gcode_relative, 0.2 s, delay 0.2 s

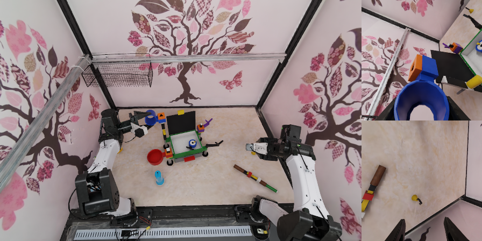R 254 -338 205, 55 14 -83, 84 -11 53, 54. L 375 207 305, 42 -90 -8, -37 -9 -92, 57. Camera -125 60 888, 64 -1 -77, -3 -100 -1

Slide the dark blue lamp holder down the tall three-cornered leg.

T1 G91 G1 X-0.3 Y0.3 Z-0.4 A-0.1 B0.1 C-0.1 S54.8
T2 G91 G1 X0.3 Y0.3 Z-0.3 A-0.1 B0.1 C-0.2 S16.0
